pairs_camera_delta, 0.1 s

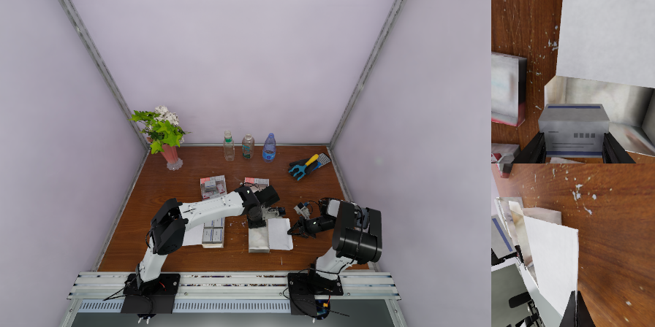R 194 298 841, -76 42 49, 64 50 58, 1. L 55 239 828, 19 49 85, 8 85 -52, 47. Camera 889, 0 -64 -77

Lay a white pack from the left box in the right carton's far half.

R: position x=+0 y=+0 z=+0 grip=-1 | L: position x=+13 y=+6 z=-2 rotation rx=+0.1 ry=+3.2 rz=+3.0 grip=-19
